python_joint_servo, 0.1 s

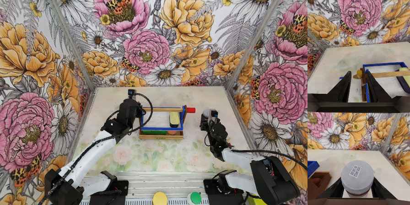R joints 15 70 16 45 18 0, 355 -265 157, 98 -6 -16, -6 -100 5, 57. L joints -32 67 60 -19 -24 -11, 353 165 291, 91 -10 -40, -11 -99 0, 35. Camera -126 71 889, 63 -1 -78, -1 -100 0
right.servo_j([0.265, 1.225, 0.277, 0.783, 0.322, 0.007])
right.gripper.move(0.057)
left.servo_j([-0.553, 1.168, 1.054, -0.329, -0.411, -0.190])
left.gripper.move(0.035)

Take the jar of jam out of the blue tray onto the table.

right.servo_j([0.171, 1.518, 0.302, 1.194, 0.115, 0.008])
right.gripper.move(0.047)
left.servo_j([-0.549, 1.171, 1.053, -0.335, -0.402, -0.190])
left.gripper.move(0.034)
